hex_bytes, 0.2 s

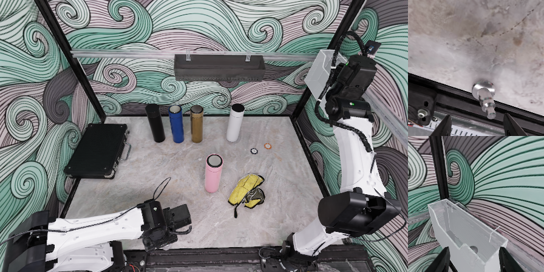R 492 334 556, 66 4 75, 75 -1 -66, 53. L -130 763 151, -5 100 -2, 92 5 38, 56. Camera 828, 2 77 64, 100 -2 0

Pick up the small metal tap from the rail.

8008008008008008007337FD7FB9068008008006FF
